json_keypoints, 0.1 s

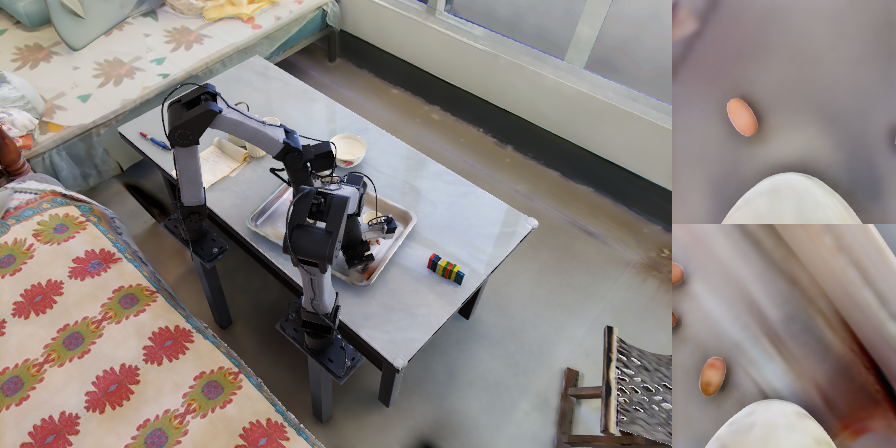R 231 -145 33, 17 -11 -98, -51 -86 1, 88. L 262 46 33, 14 -14 -98, -71 -71 0, 88. Camera -387 -638 1106, 47 43 -77, 68 -74 0
{"right": {"points": [210.2, -131.6, 150.4, 257.8, -98.1, 32.4, 203.5, -190.9, 33.2]}, "left": {"points": [245.8, 62.8, 151.2, 224.1, 8.5, 33.5, 300.3, 84.4, 33.5]}}

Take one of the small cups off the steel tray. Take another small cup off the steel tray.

{"right": {"points": [210.4, -131.6, 150.6, 257.9, -98.2, 32.6, 203.6, -190.9, 33.4]}, "left": {"points": [245.9, 62.7, 151.3, 224.5, 8.5, 33.5, 300.3, 84.0, 33.6]}}
